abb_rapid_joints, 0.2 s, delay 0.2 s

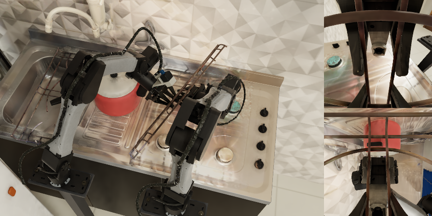R joints -14 95 60 -43 -68 103, 337 -127 217, 31 88 -37, -94 34 1, 32. L joints -23 127 93 -47 69 80, 342 -113 166, -31 -88 -36, -95 32 2, 33. Camera -329 -245 1112, 55 14 -82, 25 -97 0
T_ROB_R: MoveAbsJ [-14.5,95.3,60.4,-43.2,-68.0,103.3], vmax, fine, tool0;
T_ROB_R: g_MoveTo 32.3;
T_ROB_L: MoveAbsJ [-22.7,127.5,93.0,-46.8,68.6,79.6], vmax, fine, tool0;
T_ROB_L: g_MoveTo 32.7;

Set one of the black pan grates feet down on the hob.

T_ROB_R: MoveAbsJ [-14.5,95.5,60.2,-42.8,-67.8,103.4], vmax, fine, tool0;
T_ROB_R: g_MoveTo 62.3;
T_ROB_L: MoveAbsJ [-22.7,127.3,92.7,-46.3,69.3,79.2], vmax, fine, tool0;
T_ROB_L: g_MoveTo 0.0;
